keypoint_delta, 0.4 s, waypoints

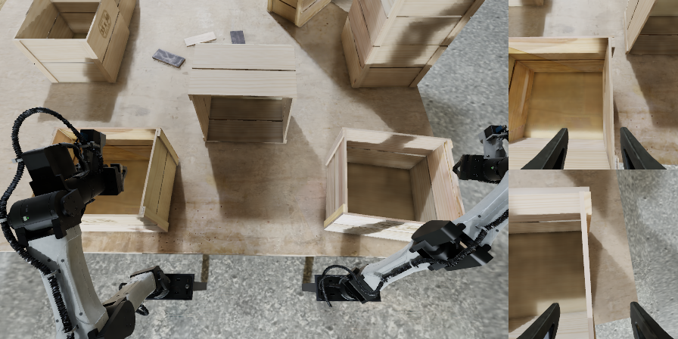R 618 674 303, 15 91 39, 98 -8 -18, 66. L -355 596 267, -2 75 66, 100 2 0, 49. Camera 952, 0 91 41, 100 0 0

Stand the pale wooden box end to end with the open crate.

R505514503474497493485510499 L501504495501504494510507496
